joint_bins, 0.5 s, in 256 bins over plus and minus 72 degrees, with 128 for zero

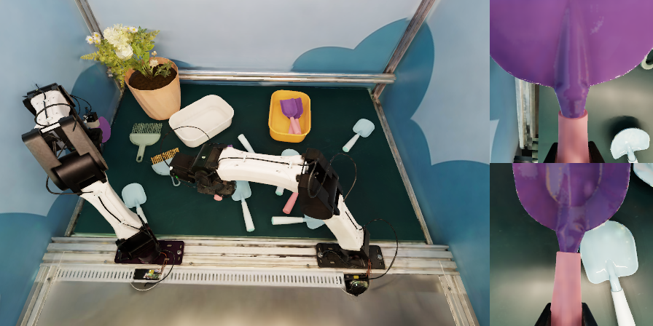R joints 74 126 112 -72 20 75, 188 97 94, 34 -7 -94, -5 -100 5, 22. L joints 38 109 94 -75 0 28, 284 517 113, -1 0 -100, 14 -99 0, 22. Camera -189 27 820, 54 -1 -84, 2 -100 2

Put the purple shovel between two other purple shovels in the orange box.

128 128 128 128 128 128 27 128 128 128 128 128 128 26
